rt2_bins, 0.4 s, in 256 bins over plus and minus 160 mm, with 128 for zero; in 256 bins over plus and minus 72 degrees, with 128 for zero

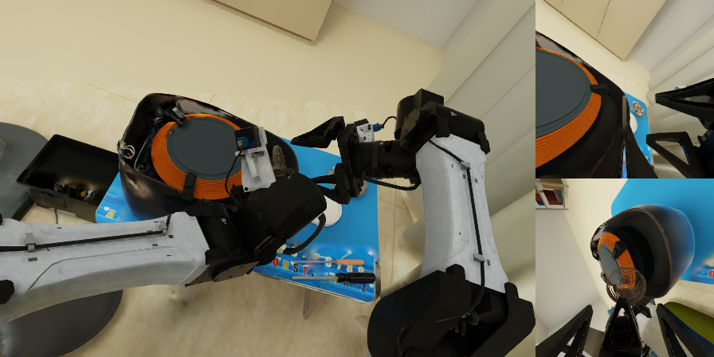R 405 -121 259, 16 76 -62, -28 -57 -77, 83. L 385 -78 240, 94 -10 -32, 11 -82 56, 5. Camera 2 1 700, 61 -11 -78, 16 -95 26

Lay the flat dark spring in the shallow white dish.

0 128 129 127 128 128 128 30 128 126 128 128 128 127 255
